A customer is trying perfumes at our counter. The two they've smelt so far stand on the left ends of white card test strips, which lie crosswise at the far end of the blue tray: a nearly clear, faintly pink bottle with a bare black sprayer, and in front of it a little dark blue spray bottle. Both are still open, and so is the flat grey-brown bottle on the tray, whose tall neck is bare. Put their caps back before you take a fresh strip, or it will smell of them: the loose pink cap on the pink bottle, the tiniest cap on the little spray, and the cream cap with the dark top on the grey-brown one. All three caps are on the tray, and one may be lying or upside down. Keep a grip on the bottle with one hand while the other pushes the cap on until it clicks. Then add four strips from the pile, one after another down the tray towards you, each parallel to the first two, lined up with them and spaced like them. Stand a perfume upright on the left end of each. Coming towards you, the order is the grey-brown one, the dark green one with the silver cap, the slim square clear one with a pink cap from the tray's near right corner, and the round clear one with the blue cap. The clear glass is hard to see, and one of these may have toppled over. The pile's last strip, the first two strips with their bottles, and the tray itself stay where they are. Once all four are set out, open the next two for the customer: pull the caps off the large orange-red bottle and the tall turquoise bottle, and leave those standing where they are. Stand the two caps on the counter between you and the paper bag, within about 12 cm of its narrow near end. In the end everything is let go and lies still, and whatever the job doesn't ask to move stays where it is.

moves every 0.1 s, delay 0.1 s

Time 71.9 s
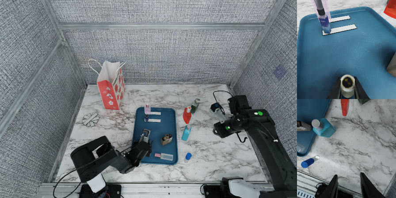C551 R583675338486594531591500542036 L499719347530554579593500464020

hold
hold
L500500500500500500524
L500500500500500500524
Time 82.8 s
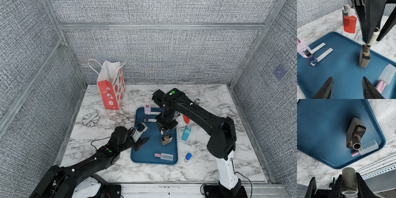C551 R519689344485597482574499433022 L500696342573543553558502419048

R519483502501504501490 L536506492511512486500
R512490502 L532501492511510487500
R507496500 L528497493510509488500
R504500501 L522496492508508489500
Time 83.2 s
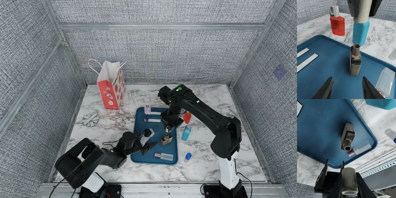C551 R525686344485597482571497429022 L511704341581535547549501413048

R502500503 L516497495506506492500
R501497504503500502490 L512499496504504495500
R501496504503500502490 L510499497503503496500
R502496504503500502490 L508501498502502498500
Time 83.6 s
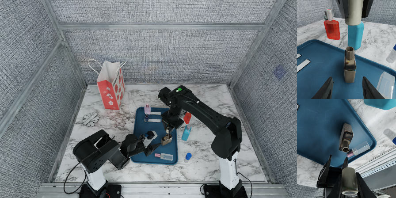C551 R525687344486597481570496429022 L515706340585528544546502411048

R502496504503500502490 L506505498
R502496504503500502490 L505506498
R501496503 L504508498499501500500
R501496502 L503508498
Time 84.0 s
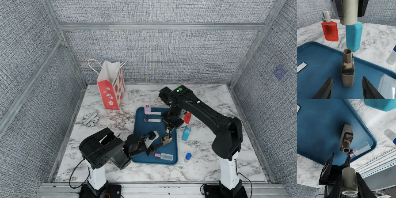C551 R526687344485597482570498429022 L517707340586527543544502410048

R500498501 L502505498
L501503497
L500502496
L500502496
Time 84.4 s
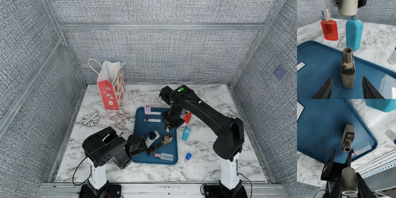C551 R526686345484597483570500429022 L518708341586527543544502410048

L500502496
L499503496
L499503497
L498504497
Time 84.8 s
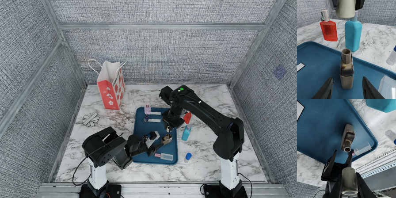C551 R526686345484597483571500429022 L519708340586527543544502410048

L498504497
L498503497
L499502499
hold
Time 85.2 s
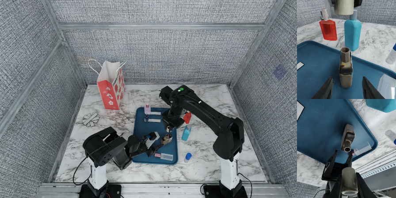C551 R526686345484597483571500429021 L518708340586527542544501410048

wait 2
L505507504
L511513507500499501500
L514514509
L515507511
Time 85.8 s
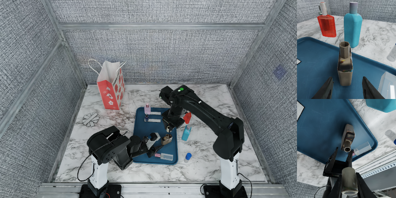C551 R526686345484597483571500429021 L520713340586530541543500410048

R500507500 L510498510503498498500
R500513500 L506495508503498498500
R499512500 L503494505502499498500
R497510502 L503495504502499498500
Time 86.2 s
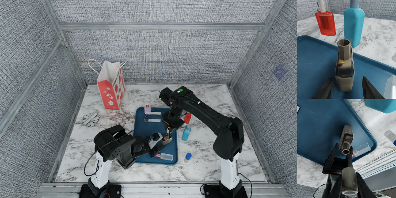C551 R526689344485597482571498429021 L522715341585530542544501410048

R496507504 L503495504
R497508503 L503496504
R497507502 L502496503
R497506502 L502498502
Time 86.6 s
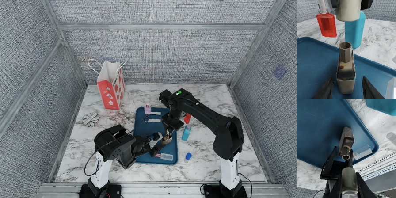C551 R526693344485597481571497429021 L522714342585529543545501411048

R497505502
R497504502
R497501502 L500500500500500500460
R497498502 L500500500500500500460
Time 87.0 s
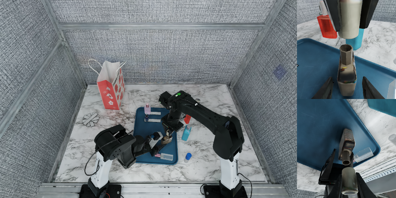C551 R526696344485597481571497429021 L523713342586528544545502411039

R497496501 L500500500500500500470
R498496501 L500500499500500500477
R498496500 L500500499500501500477
R498497500 L500500499500501500477
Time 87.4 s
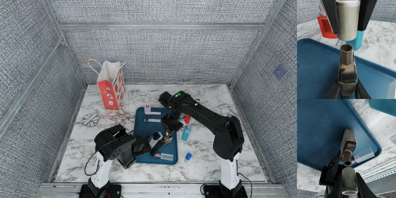C551 R526696345484597482571498429021 L523713342585528544545502411024

R499498500
hold
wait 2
R501502499
R502504499
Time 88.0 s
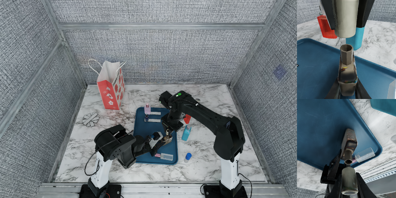C551 R526695345484597483571500429021 L523713342585528544545502411024

R501507500
R500509501
R499510502
R499511502
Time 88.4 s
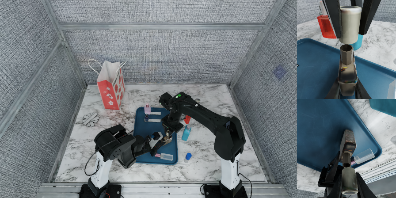C551 R526697344484597483571499429021 L523713342585528544545502411024

R499510503
R499510503
R500512502
R501513501
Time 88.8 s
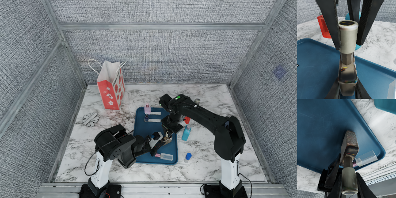C551 R525700344483597483571500429021 L523713342585528544545502411024

R502513501
R502514502
R502514502
R502517502
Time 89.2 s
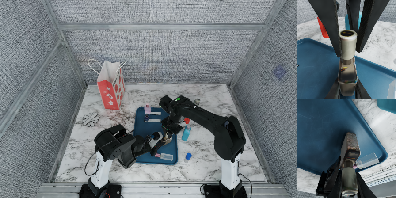C551 R525703344482597483571501429021 L523713342586528544545502411024

R502516502
R502513502
R503512502499500497490
R503512502499500497490
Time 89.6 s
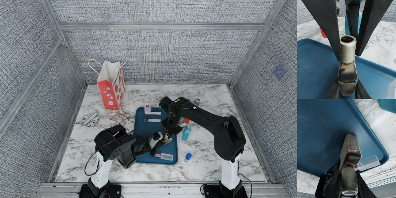C551 R525704344482597484571501429021 L523713342586528544545502411024

R503512502499500497490
R503512502499500497490
R507521500498500494490
R512529499496500491490
R515534498495500489490
R518537497495500487490
R521540495495500485490
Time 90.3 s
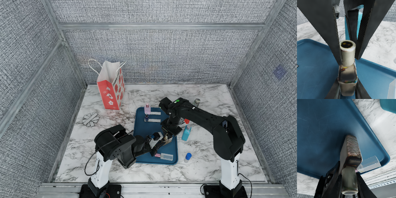C551 R525706344482597483571500429021 L523713342586528544545503411024

R524544494494500483490
R524544494494500483490
R500500500500500500490
hold
